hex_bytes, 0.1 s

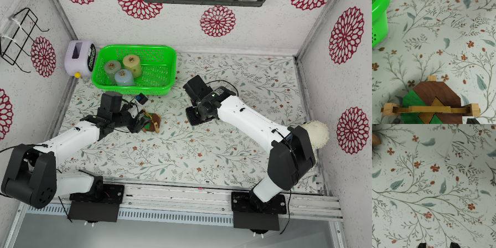R 39 755 437, -19 93 32, 92 6 39, 21. L -165 802 468, 58 66 48, 63 1 -77, 55. Camera 912, 0 88 48, 100 0 0

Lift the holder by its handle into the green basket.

800800800800800800C577FF805822800800800686
